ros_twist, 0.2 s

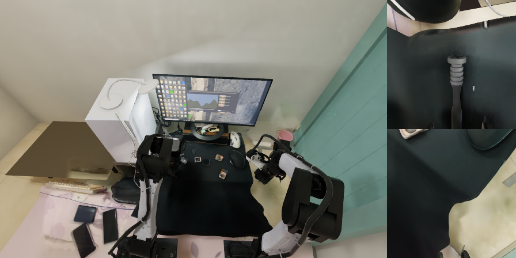R 312 -260 154, 20 16 -97, 63 -77 0, 12. L 375 173 27, -13 21 -97, 96 -21 -17, 33. Camera -41 24 930, 63 3 -78, 3 -100 -1

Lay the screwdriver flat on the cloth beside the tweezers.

right_twist: {linear: {x: 0.000, y: 0.000, z: 0.000}, angular: {x: 0.00, y: 0.00, z: 0.00}}
right_gripper: {position: 0.011}
left_twist: {linear: {x: -0.004, y: 0.000, z: -0.015}, angular: {x: -0.02, y: 0.03, z: -0.01}}
left_gripper: {position: 0.032}
